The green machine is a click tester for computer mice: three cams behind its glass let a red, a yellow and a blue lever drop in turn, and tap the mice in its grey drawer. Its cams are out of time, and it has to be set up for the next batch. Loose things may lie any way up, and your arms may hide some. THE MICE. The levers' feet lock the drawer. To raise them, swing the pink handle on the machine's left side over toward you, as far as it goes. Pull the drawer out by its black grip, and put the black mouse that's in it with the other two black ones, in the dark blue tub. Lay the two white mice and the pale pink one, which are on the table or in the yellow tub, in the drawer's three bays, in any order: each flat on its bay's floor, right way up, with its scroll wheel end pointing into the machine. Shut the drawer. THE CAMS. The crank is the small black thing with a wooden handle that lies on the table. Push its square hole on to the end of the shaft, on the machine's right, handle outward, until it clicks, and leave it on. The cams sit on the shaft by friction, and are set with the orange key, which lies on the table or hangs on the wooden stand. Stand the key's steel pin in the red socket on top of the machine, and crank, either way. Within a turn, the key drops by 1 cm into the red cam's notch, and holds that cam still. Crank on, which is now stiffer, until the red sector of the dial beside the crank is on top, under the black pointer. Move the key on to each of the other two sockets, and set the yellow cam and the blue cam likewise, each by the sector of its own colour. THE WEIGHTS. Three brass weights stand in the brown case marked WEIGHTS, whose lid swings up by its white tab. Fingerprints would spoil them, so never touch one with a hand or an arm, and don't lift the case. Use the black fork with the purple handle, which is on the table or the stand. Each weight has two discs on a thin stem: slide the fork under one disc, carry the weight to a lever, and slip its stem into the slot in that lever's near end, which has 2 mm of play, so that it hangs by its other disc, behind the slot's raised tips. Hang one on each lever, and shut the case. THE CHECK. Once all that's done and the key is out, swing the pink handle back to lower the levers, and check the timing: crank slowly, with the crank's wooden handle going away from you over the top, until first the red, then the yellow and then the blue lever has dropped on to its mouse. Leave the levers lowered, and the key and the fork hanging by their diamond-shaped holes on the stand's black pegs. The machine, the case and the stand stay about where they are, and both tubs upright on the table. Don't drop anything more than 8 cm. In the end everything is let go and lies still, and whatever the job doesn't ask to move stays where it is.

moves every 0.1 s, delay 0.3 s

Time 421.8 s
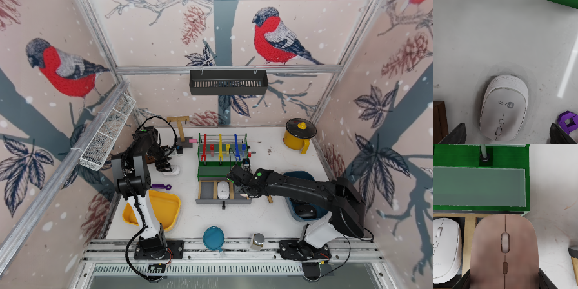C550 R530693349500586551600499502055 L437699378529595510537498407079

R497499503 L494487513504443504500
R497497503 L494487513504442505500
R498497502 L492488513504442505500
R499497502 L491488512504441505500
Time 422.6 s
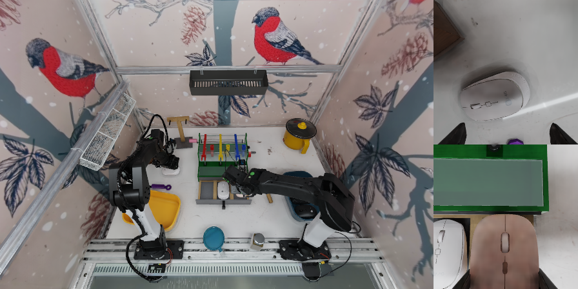C550 R530697349500587550600499501055 L438698377508597524599496484079

R499498502 L488485508506440506500
R499497502 L488484508506440506500
R499497502 L488488507504440506500
R499498502 L488493503502440506500
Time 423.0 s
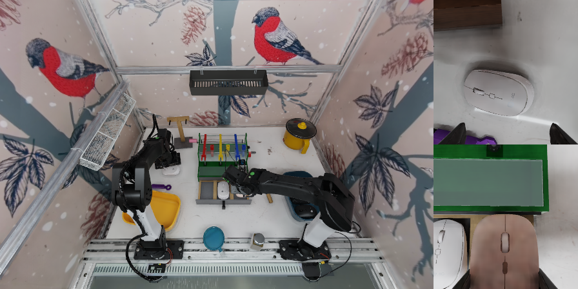C550 R530697349500587550600499501055 L438697378493597523593498536079

R499497502 L488494500501440506500
R499497502 L488493498501440507500
R499498502 L489493496501442507500
R499498502 L489495495501443507500
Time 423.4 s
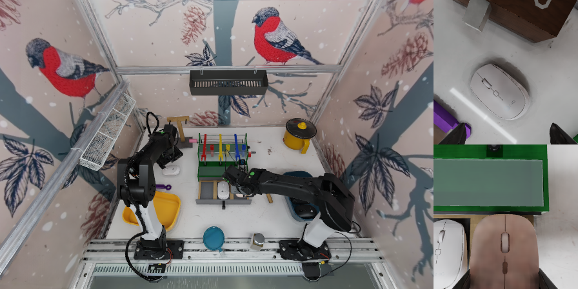C550 R530697349500587550600499501055 L438695381480597515556498583079

R499497502 L490507494500457507500
R499498502 L491518493500470508500
R499498502 L492515494500483508500
R499498502 L492508496500490508500
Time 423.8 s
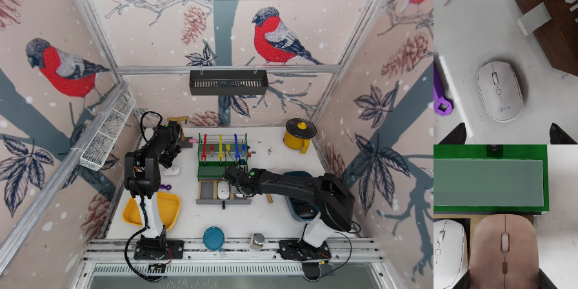C550 R530697350500587550600499501055 L437696381476597504514499599079

R499498502 L493502500501495507500
R499498502 L493499501501497507500
R499498501 L494500501501498507500
R499498501 L494499501501498507500
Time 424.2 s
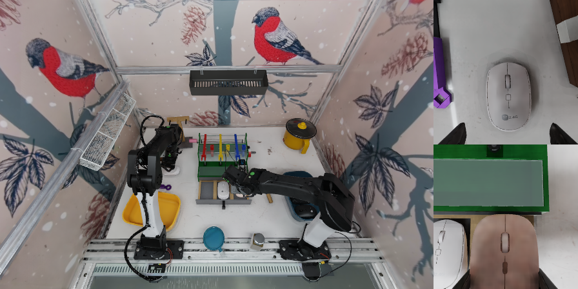C550 R530697350500587550600499501055 L436699379475597499501501600079

R499498501 L493500501501499507500
R499498501 L493500501501499507500
R499498500 L494500501501499507500
R499498500 L493499501501499507500
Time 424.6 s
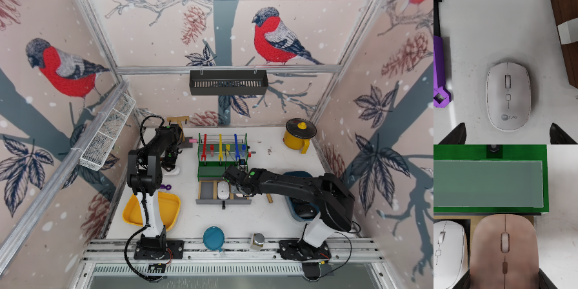C550 R530697350500587550600500501055 L436699380475597499501501600079

R499498500 L493499500500499507500
R499498500 L493499500500499507500
R499498500 L493499500500499507500
R499498501 L493499500500499507500
R499498500 L493499500500499507500
R499498500 L494499500500499506500
R499498500 L496500500500499505500
